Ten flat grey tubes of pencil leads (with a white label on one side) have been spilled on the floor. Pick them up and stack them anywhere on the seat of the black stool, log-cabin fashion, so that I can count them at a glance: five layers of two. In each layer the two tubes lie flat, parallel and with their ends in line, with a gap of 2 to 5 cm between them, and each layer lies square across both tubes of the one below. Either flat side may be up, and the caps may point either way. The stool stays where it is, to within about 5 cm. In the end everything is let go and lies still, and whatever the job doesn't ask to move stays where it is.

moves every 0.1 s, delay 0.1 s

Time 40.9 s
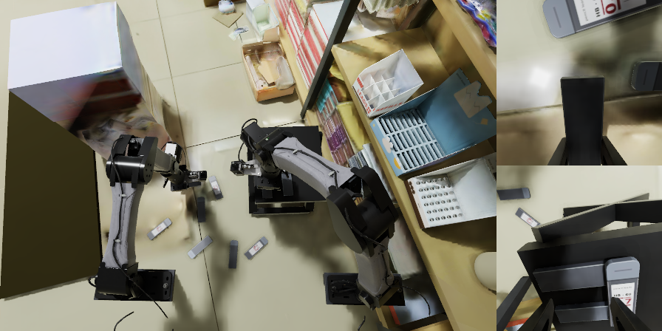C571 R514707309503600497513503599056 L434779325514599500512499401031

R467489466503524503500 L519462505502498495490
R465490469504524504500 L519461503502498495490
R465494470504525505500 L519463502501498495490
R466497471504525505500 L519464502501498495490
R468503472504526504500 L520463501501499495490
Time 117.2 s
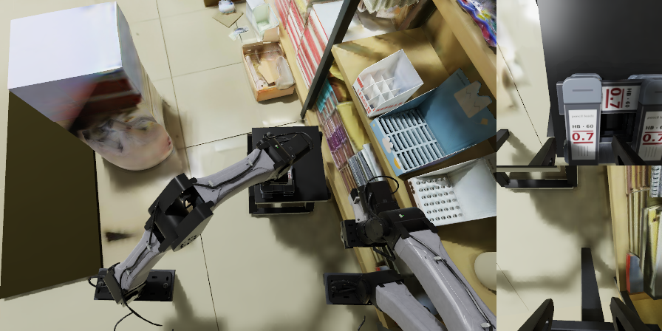C571 R572695266499600499600501505056 L514705313500599514600500503056

L499502499
L499485499
L499469500
L491448492
L483430485
L474419478
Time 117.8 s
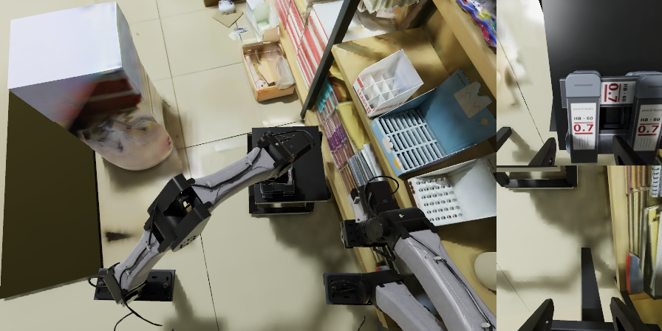C571 R572695266499600499600501505056 L513700312499599514600501503056

L478435482
L474441478
L479468482497500504500
L483481486497500504500
L490486491498500502500
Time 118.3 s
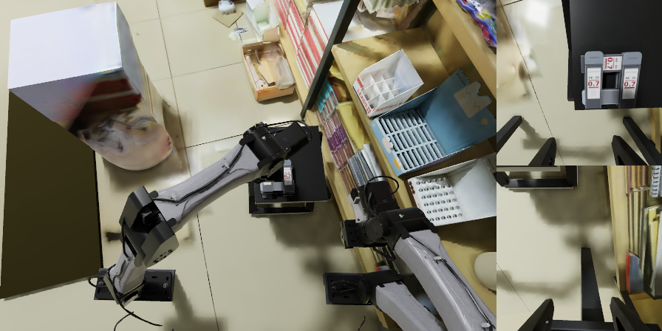C571 R572695266499600499600501505056 L507679307501599515600499503056

L493487494
L494487495
L494486496
L496487497
L498490498
